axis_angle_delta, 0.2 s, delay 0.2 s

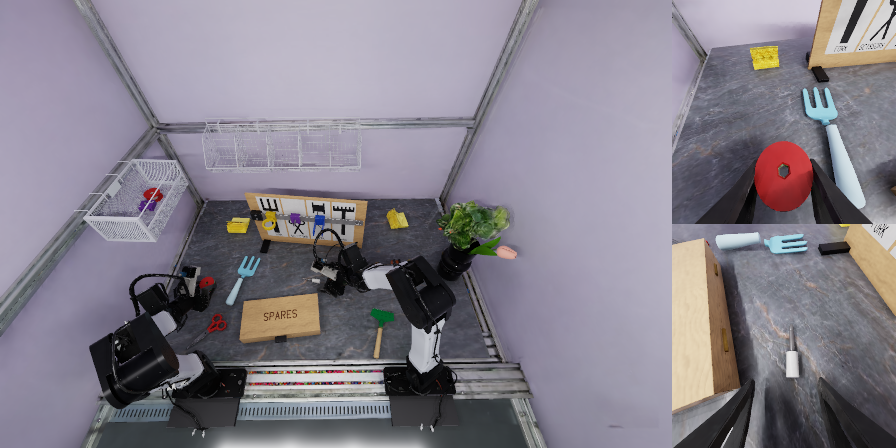R 311 -14 26, 17 74 -65, 97 -25 -3, 62. L 287 383 63, 83 -22 -51, -26 -97 0, 47. Camera -120 -66 886, 63 0 -77, -1 -100 -1

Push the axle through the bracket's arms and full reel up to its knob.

right position: 1.0 1.1 -0.6; rotation: -0.12 -0.78 -0.61 1.9; gripper: 6.2
left position: 0.0 0.0 0.0; gripper: 4.1
